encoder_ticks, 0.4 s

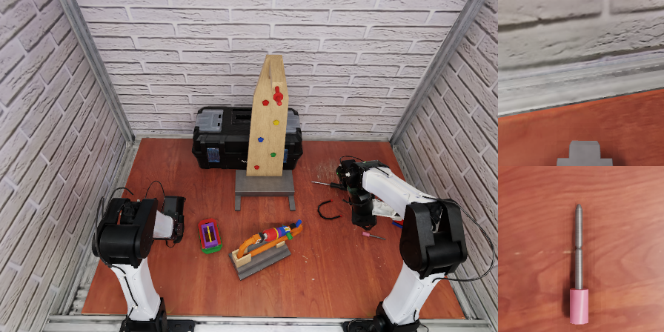R joints 10 105 78 -72 23 116, 304 -323 82, -11 -41 -90, -97 25 0, 31. L joints -1 109 37 10 -68 -60, 311 451 28, 21 92 -34, 98 -22 1, 74. Camera -116 65 887, 63 -1 -78, 1 -100 1
2160,3248,2932,1223,2314,3365,31,2032,3288,2473,2166,1279,1365,74

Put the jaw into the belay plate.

2160,3248,2932,1224,2314,3365,32,2051,3321,2468,2246,1290,1414,73
